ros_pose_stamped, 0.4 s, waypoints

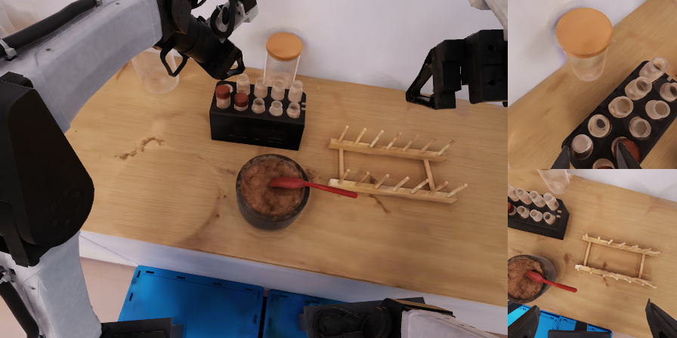R 274 -268 311, 47 2 -88, 3 -100 -1, 92. L 497 -4 167, 40 -51 -76, -80 -60 -2, 37. Camera 52 0 556, 46 -7 -89, -7 -100 4
right_pose: {position: {x: 0.2740, y: -0.2678, z: 0.3115}, orientation: {x: -0.970, y: -0.016, z: -0.243, w: 0.009}}
right_gripper: {position: 0.0918}
left_pose: {position: {x: 0.4972, y: -0.0044, z: 0.1668}, orientation: {x: 0.837, y: -0.423, z: 0.313, w: 0.149}}
left_gripper: {position: 0.0373}

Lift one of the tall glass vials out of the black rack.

left_pose: {position: {x: 0.5001, y: -0.0184, z: 0.1580}, orientation: {x: 0.826, y: -0.436, z: 0.320, w: 0.160}}
left_gripper: {position: 0.0359}
